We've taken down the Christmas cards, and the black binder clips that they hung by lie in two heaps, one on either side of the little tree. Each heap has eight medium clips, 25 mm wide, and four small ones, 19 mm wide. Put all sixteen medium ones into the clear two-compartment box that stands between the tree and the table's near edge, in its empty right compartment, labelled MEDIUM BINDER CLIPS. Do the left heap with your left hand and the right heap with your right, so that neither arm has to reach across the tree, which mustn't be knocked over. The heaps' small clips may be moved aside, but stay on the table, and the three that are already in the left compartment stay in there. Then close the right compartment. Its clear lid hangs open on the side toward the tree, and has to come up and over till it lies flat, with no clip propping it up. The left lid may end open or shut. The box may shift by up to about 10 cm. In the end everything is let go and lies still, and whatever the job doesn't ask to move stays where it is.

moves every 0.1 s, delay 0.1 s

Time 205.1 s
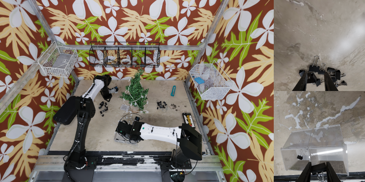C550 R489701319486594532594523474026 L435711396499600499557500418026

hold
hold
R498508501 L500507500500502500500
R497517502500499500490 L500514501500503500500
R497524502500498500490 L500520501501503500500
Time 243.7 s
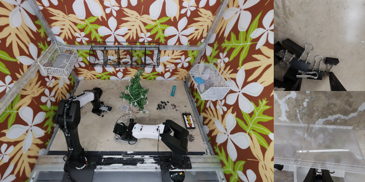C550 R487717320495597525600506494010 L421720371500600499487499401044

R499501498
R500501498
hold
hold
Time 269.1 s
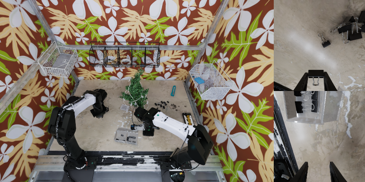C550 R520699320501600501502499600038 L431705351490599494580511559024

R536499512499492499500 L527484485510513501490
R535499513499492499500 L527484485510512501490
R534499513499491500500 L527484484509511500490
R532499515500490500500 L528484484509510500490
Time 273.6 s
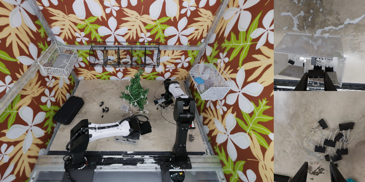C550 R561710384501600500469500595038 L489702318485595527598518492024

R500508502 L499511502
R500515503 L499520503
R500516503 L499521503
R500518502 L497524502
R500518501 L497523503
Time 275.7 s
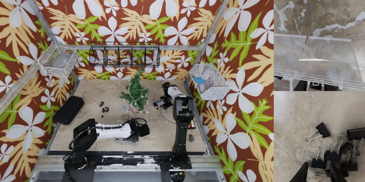C550 R561721385501600500469500595038 L488716320485595527598518491024

hold
hold
hold
hold
R500500500500500500474 L500500500500501500514
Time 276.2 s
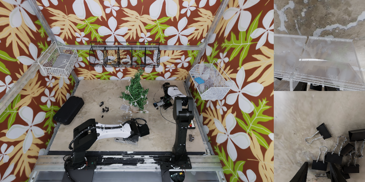C550 R561721385501600500469500595038 L488716320485595527598518491024

R500500500500500500474
R500500498499500500487
R500500498499500500489 L499499500500500500491
R500500498499500500489 L499499500500500500491
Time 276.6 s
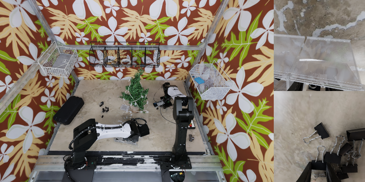C550 R561721385501600501469499595025 L488716320485595527598518491035

R500500498499500500489 L499499500500500500495
R500500498
R500500498
R500500498
R500490496 L502490495
R500481494 L504481490
R499465486 L505461487
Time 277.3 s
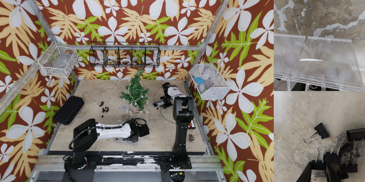C550 R561721385501600500469500595025 L487716319484595527598519491028

R498450482501501500490 L507443487
R496449477503502500490 L494447494500497497500
R493456472504503499490 L478460500499494498500
R492470467503504499490 L465476504497493500500
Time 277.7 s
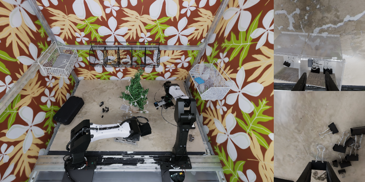C550 R561712378501600498469502595025 L489704318486595528598517490028

R490478468502505499490 L461486508496492500500
R488481470503505499490 L463492508495492499500
R488481472505505498490 L467493507495494497500
R488482472506506498490 L470494508495495496500
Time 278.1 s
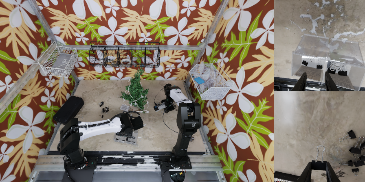C550 R559708365501600495472505596025 L476700322482595525598518499028

R488483475507506498490 L472496509495495496500
R487485477507506498490 L474497511496495495500
R485486478507506498490 L476498512496495494500
R484487478507506498490 L477498513496496494500
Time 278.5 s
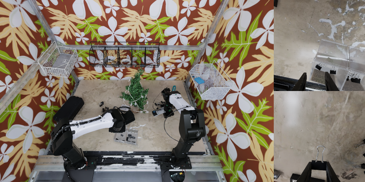C550 R555705353503600495476506597025 L464699326481596520598518507028

R483487478507506499490 L479497515497496493500
R482487478507507499490 L479498516497496493500
R481487478507507499490 L480498517497496493500
R480488477506507499490 L481499519498497493500
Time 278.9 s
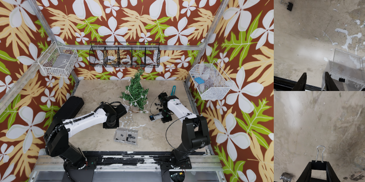C550 R550704343504600496479505598025 L453699332481597515598516515028

R480489476506507499490 L482499520498497493500
R479490475505508499490 L482499521498497493500
R478490475504508499490 L483499523498497493500
R477490476504509499490 L485499525499497493500
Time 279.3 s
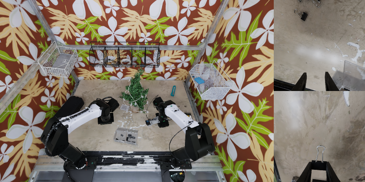C550 R543702333505600498482503598025 L444700339483598511596515522028

R477490476504509499490 L487500527499497493500
R475490477504509499490 L490500531499497493500
R474490479504509499490 L490501533499497493500
R472491482504510499490 L492501535499497493500
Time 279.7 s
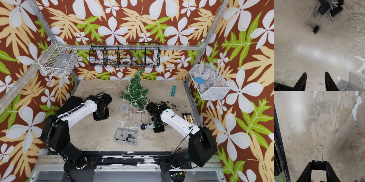C550 R535701325507600498484503599024 L435701347485599507595513529028

R471491484504510500490 L493501536499497493500
R468491488504510500490 L495501537499496493500
R465490493505510501490 L495501537499496493500
R461490497505510501490 L497502536499496493500
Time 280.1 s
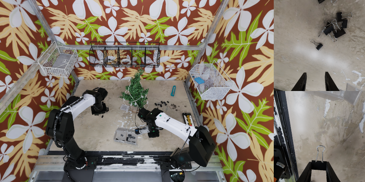C550 R526701317509600497488504599024 L429702358487599505593510535028

R460490498505510502490 L499502535498495494500
R459491500504509502490 L500503535498495494500
R459492501504509502490 L500503535498495494500
R459493502504509502490 L500503534498494494500
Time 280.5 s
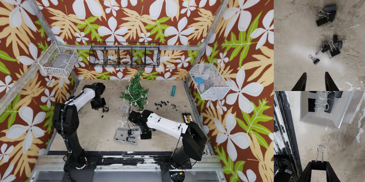C550 R515700315511599498494503600024 L426703370490599504591508541028

R458495501504508502490 L500503534497494494500
R470494501504507503490 L503502522498496494500
R472497502504506503490 L503504518497496494500
R474499503504506503490 L504505515497495494500
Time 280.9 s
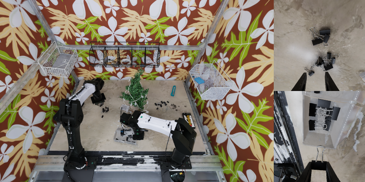C550 R505701314512599498499502600024 L424704380492600503589506546028

R470500503503505503490 L504505520498495494500
R476498503503504504490 L504506514498495495500
R480496504504503505490 L505506510498495495500
R482494504504503505490 L506505509498495495500
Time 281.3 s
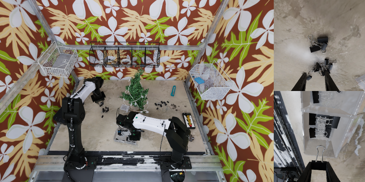C550 R501704313515599497502503600024 L423705385494600501588505548028

R481494504504502505490 L506506510499495495500
R481494505504501505490 L505507510499495496500
R482494504504501505490 L504508509498495496500
R483494505504501505490 L505507510499495495500
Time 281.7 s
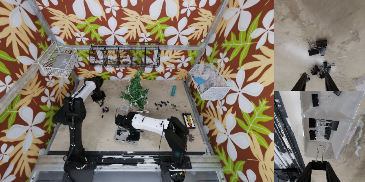C550 R500704313515599497504502600024 L423706387495600500586504550028

R483495504504501505490 L505507510499495495500
R484494505504501505490 L505505507499496496500
R484494505504501505490 L506503506499497496500
R484493505504501506490 L506503503499497496500
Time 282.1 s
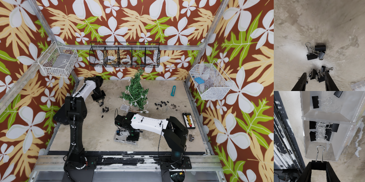C550 R499704313515599497504502600024 L423708390496600499585504552028

R485493505504501506490 L506502502499497496500
R485493505504501506490 L506503502499497496500
R486493505504501506490 L506503502500498497500
R487494504503500505490 L505503502500498497500
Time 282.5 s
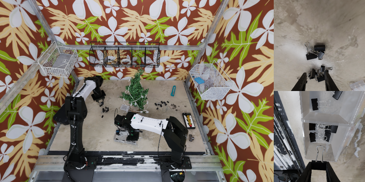C550 R498704313514599498505502600024 L423708390498600499585503553028

R492496503502500503490 L504502502
R496497502 L503501502
R499499501 L502501502
hold
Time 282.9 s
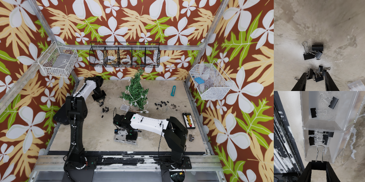C550 R495703314510599499505500600024 L424709390500600498584501555028

hold
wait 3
R500510500 L500499502500509500500
R499520501 L500500502500517500500
R500530500 L500501502500524501513
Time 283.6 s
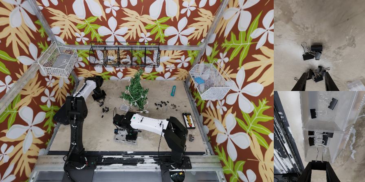C550 R495703314509600500505500600024 L424708391500600499585500553028

R503537499 L499503499499528501513
R504536499 L499504500499530501507
R504532499 L499503501499531501500
R502521500 L499503501499532501500
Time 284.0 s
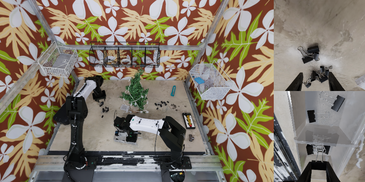C550 R495712314510599500505500600024 L424709392500600500595500532041

R502514500 L499503501499532501500
R502509500 L499503499498532501500
R505508499 L499503499498532501500
R506508498 L499503499498532501500
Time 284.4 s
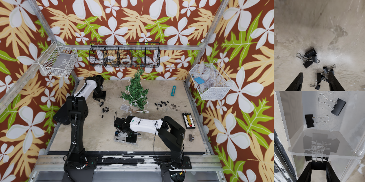C550 R494714314508600501505499600024 L424709393500600501600500504041

R507508498 L499503498498532501500
R506507498 L499504499499532501500
R504504499 L498504499499533501500
R502502500 L498504499499533501500
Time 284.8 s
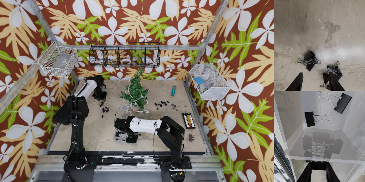C550 R495716314510600500505500600024 L424709393500600500597500475041

L499504500499532501500
L499505500499532501500
L499504501499532501500
L499504501499532501500
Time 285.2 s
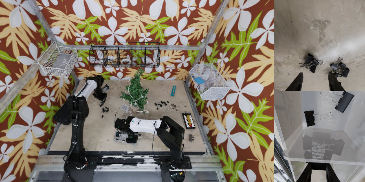C550 R495716314510599500505500600024 L424710394500600500586500449041

L499503501499532501500
L498504499499532501500
L499504499499533501500
L499504499499533501500
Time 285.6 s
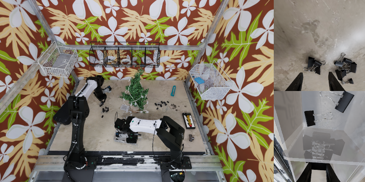C550 R495716314510599500505500600024 L423711395500600501568501427041

L499505499499532501500
L499506499499530501500
L499507499499528501500
L499508498499520500500
